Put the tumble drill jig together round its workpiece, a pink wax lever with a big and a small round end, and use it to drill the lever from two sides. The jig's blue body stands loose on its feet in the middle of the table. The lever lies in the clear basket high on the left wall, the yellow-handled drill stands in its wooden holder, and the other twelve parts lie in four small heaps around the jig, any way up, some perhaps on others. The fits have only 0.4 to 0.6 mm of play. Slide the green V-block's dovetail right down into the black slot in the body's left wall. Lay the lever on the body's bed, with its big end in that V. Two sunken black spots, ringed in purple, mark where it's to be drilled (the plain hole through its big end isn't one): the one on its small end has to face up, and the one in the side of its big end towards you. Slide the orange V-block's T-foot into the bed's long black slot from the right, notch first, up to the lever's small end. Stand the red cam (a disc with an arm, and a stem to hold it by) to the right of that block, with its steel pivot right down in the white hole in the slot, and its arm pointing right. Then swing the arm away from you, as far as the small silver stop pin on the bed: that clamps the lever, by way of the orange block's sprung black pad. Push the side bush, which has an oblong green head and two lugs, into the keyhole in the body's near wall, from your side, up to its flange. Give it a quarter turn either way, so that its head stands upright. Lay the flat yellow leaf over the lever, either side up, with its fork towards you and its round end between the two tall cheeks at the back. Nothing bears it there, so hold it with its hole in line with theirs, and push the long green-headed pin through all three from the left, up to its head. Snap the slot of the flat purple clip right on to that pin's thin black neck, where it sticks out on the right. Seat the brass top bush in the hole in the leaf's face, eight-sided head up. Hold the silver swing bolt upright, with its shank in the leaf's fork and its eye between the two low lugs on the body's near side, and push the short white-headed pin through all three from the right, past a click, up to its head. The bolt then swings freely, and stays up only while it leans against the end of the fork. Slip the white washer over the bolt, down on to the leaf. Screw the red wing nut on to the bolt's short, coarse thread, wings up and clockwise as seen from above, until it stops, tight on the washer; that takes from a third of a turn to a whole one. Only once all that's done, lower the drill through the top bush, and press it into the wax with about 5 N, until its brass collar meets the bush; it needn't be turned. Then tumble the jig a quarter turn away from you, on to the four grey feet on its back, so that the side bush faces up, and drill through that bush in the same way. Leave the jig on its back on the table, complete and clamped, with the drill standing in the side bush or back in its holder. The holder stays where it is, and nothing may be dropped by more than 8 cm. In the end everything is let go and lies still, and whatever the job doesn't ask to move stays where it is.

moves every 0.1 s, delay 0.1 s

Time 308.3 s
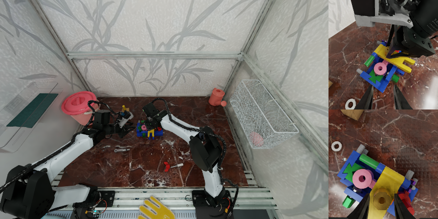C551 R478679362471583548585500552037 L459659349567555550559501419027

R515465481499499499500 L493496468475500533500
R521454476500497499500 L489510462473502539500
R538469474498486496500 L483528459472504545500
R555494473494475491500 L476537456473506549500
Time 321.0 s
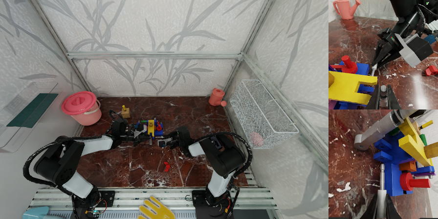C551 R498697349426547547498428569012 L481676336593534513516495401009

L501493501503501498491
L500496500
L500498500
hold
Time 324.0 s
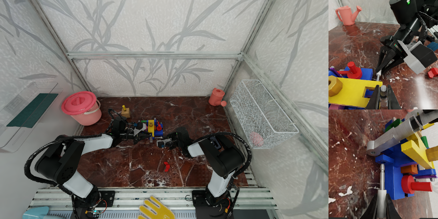C551 R496697348426548547498428569012 L482674338594532513515497401009

R498500502 L500500505
R497500502 L499500505
R497500503 L499500505
R497500503 L499499507
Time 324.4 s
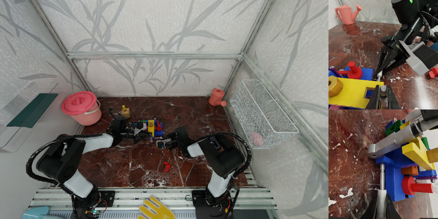C551 R496697348426548547498428569012 L482674339594532513514496401009

R497500503 L498498509
R497499502 L498497510
R496499502 L498496512503499500491
R496499501 L498496513504499500491
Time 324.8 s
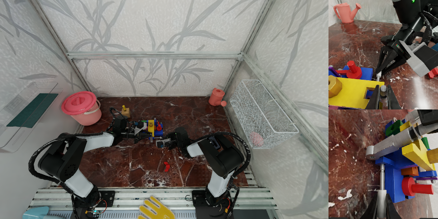C551 R495697348426548547498428569012 L482675339594532511514494401009

R496500501 L497496514505498500492
R497500501 L497496515506498500492
R498500501 L497495516507498500492
R498500501 L497495515507497500492
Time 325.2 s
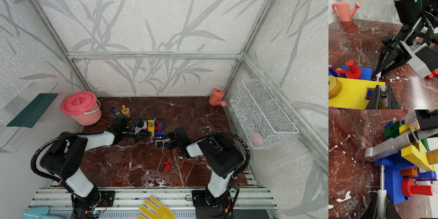C551 R495697349426548548498428569012 L482675340594533509513491401009

R498500501 L496494515508497500492
L496494514508497500492
L496494514508497500492
L496494514508497500492
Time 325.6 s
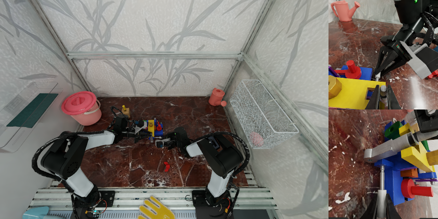C551 R495697349426548548498428569012 L482675340594533508512490401009

L496494514508497500492
L497494514508497500492
L497494513508497500492
L500500500500500500492
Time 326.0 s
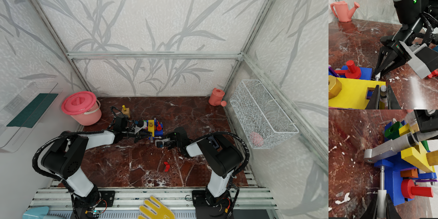C551 R494697349426547548498428569012 L482675340594532508511491401009

L500500500
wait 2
L500499500501499500492
L499499499
L499498498502498500492
L499498497503498500492
L499497496504498500492
L498497495505497500492
L498496494505497501492
L498495494505497501492
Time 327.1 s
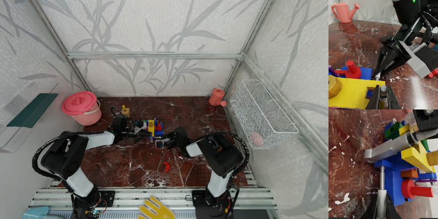C551 R494697349426547548498428569012 L482675340594532509512492401009

L499494494504497501492
L500494493505497500492
L500497488
L501502483496501500491
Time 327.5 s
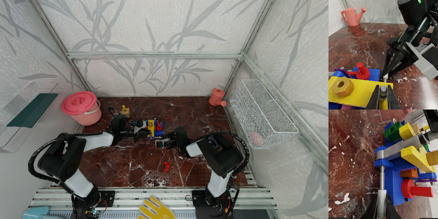C551 R494697349426547547498428569012 L481673343593531518517503402009

L501505482494502500491
L501505481493502500491
L501505481493502500491
L501505482492502500491
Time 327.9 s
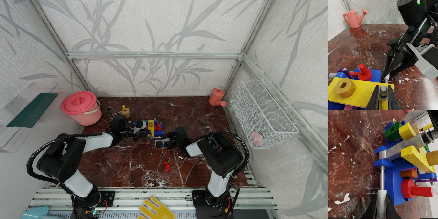C551 R494697349426547547498428569012 L481673342593530518518505402009

L501506486492502500491
L501507490493502500491
L501506492494502500491
L501505494495502500491
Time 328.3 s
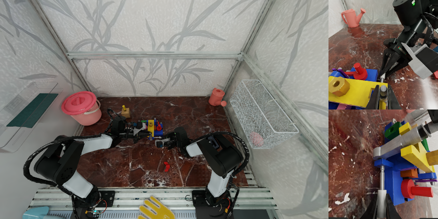C551 R494697349426547547498428569012 L481673340594531517517502402009

L501504495497502500491
L501502497
L501501499
hold
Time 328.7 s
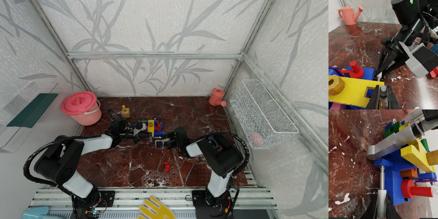C551 R494697349426547547498428569012 L481674339594532515516498401009

hold
L501499501
L501499502
L501499501
L501499502
L501499502
L501499502
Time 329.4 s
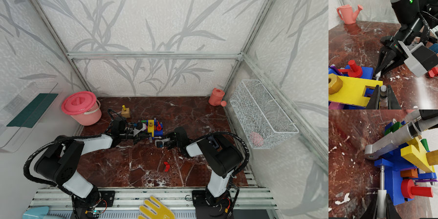C551 R494697349426547547498428569012 L481674338594532514516497401009

L501499502
L500498501
hold
hold
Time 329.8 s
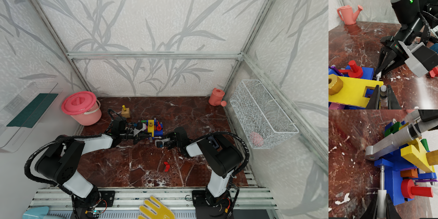C551 R494697349426547547498428569012 L481674339594532514516498401009

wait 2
L500499501
L500499502
L500499502
L500498502
L500499503
L500499503
L500499504
L499499504
L499499505
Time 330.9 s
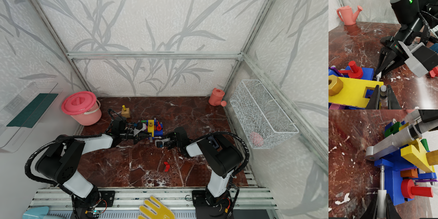C551 R494697349426547547498428569012 L481674339594532514515498401009

L499499505
L498499506
L498499508
L497499509
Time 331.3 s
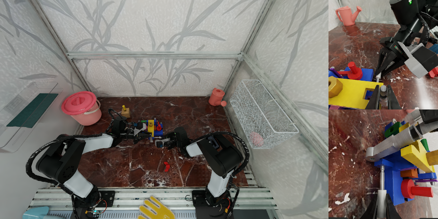C551 R494697349426547547498428569012 L481674339594531513514498401009

L497499511
L497499512501497501491
L497499514502497501491
L497499515502497501491
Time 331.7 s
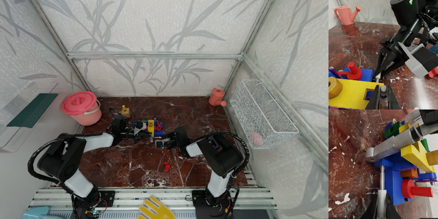C551 R494697349426547547498428569012 L482674339594531511513495401009

L500500500500500500492
L500500500500500500492
hold
hold
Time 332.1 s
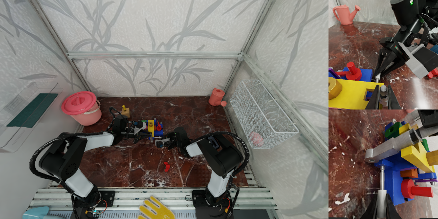C551 R494697349426547547498428569012 L482674339595531510512494401009

L498499500
L497499499502498501491
L497499498502498502491
L496498497503498502491
L495498497503497503491
L494497496503497503491
L495498497502497503491
L496499498502497503491
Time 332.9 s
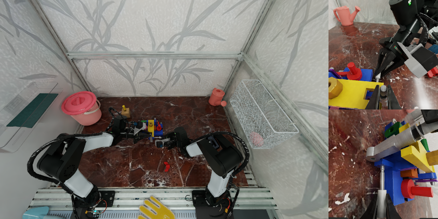C551 R494697349426547547498428569012 L481674339594531511512497401009

L496501499501497502491
L496501500501497502491
L496501500501497502491
L496501501501498502491
